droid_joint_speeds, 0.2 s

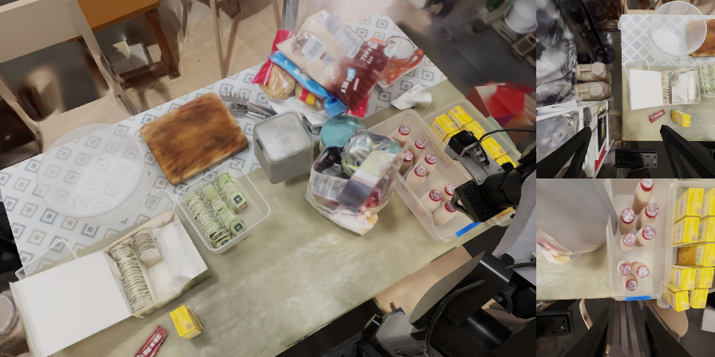R joints -70 89 79 -69 -14 -69, 146 -518 161, 29 -7 -95, -1 -100 7, 42. L joints 13 78 100 -84 6 12, 280 291 306, 47 1 -88, 1 -100 -1, 92. Camera 76 -56 828, 38 -21 -90, -48 -88 0

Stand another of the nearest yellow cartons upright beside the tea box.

[-0.11, 0.35, 0.33, 0.08, -0.04, -0.13, 0.55, 0.00, 0.00, 0.00, 0.00, 0.00, 0.00, 0.00]
